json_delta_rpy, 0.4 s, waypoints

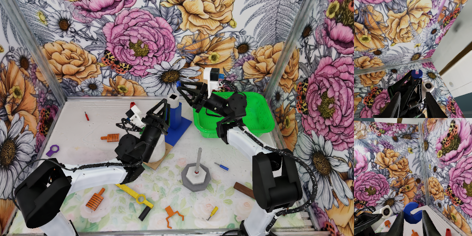R 405 -79 392, 33 89 31, 94 -31 -14, 25. L 356 -22 357, 81 -41 41, -35 23 91, 35. Camera -145 -50 876, 65 -1 -76, -2 -100 0

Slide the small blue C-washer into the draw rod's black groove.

{"right": {"position": {"x": -0.7, "y": -2.7, "z": 7.8}, "rotation": {"roll": 0.6, "pitch": -2.5, "yaw": -0.1}, "grip": 0.00}, "left": {"position": {"x": 3.2, "y": -14.3, "z": 11.1}, "rotation": {"roll": -1.9, "pitch": -1.2, "yaw": -2.3}, "grip": 0.39}}
